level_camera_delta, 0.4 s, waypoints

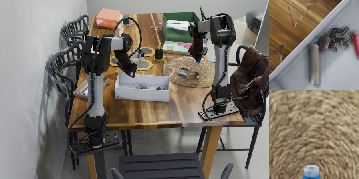R 380 797 1375, 19 95 24, 84 -3 -55, 14. L -24 762 1166, 27 92 30, 63 7 -78, 33. Camera 873, 0 60 80, 100 1 0

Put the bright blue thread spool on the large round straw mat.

R506501514503500502496 L499498500500500500501
